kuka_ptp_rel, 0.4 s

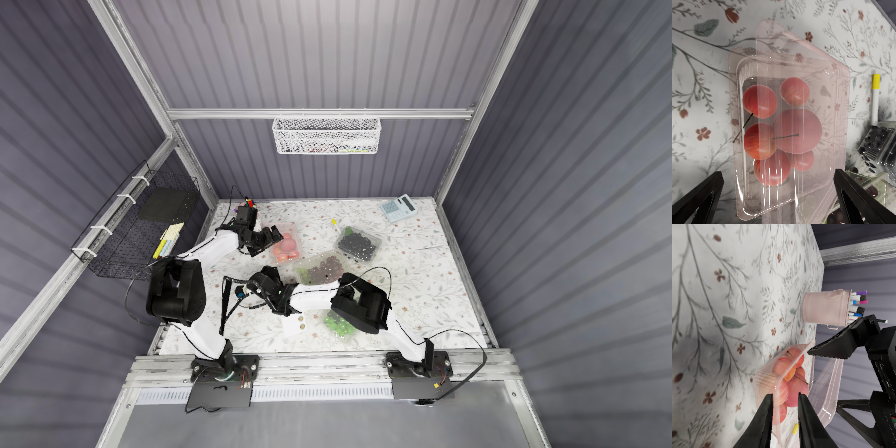R joints 69 130 89 8 38 -62, 302 210 91, 80 40 -45, 44 11 89, 22. L joints -9 100 70 -31 14 -34, 415 206 105, 44 -30 -85, 28 -85 45, 90. Camera -129 -41 889, 63 -1 -78, -2 -100 0

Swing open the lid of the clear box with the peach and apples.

R: PTP_REL {A1 0.02, A2 2.81, A3 -0.63, A4 8.18, A5 0.36, A6 -4.54}
R: GRIP(22.0)
L: GRIP(91.1)
